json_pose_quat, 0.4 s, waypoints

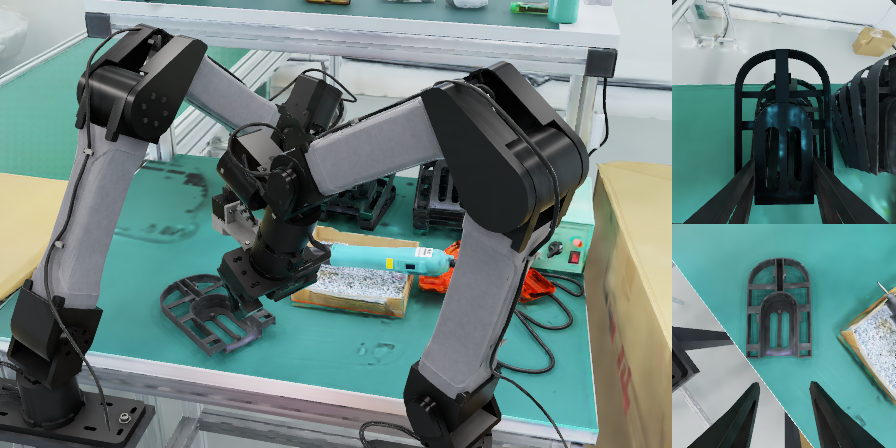R 169 37 84, 28 35 -89, 79 -61 0, 55. L 531 11 83, 77 -20 -61, -13 -98 15, 58. Camera -602 -235 664, 84 19 -50, 22 -98 0
{"right": {"position": [0.169, 0.037, 0.084], "rotation": [0.101, -0.873, -0.430, -0.207], "gripper": 0.055}, "left": {"position": [0.531, 0.011, 0.083], "rotation": [0.097, 0.896, -0.027, 0.433], "gripper": 0.058}}

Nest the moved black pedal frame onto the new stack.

{"right": {"rotation": [0.099, -0.875, -0.427, -0.206]}, "left": {"position": [0.529, 0.010, 0.081], "rotation": [0.098, 0.898, -0.027, 0.429], "gripper": 0.045}}
